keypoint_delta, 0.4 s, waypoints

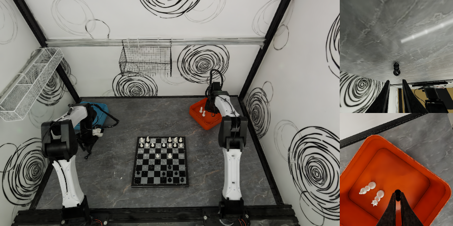R 271 836 718, 14 90 41, 94 0 -33, 8. L -441 846 449, -18 90 -40, 91 0 -42, 26. Camera 896, 0 77 64, 100 0 0

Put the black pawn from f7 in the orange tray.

R505511502500501496492501500 L501501499494500503502499500
